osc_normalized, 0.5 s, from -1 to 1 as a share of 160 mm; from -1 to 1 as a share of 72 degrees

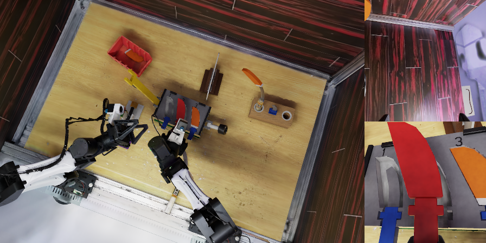R 303 -33 107, 78 13 -62, -2 -97 -23, 18. L 241 63 333, 62 -71 34, -7 38 92, 58. Camera 69 -144 1469, 20 7 -98, 33 -94 0

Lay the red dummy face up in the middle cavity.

[0.000, 0.006, 0.006, 0.002, 0.004, -0.002, 1.00, 0.000, 0.001, 0.002, -0.002, -0.001, 0.000, -0.27]
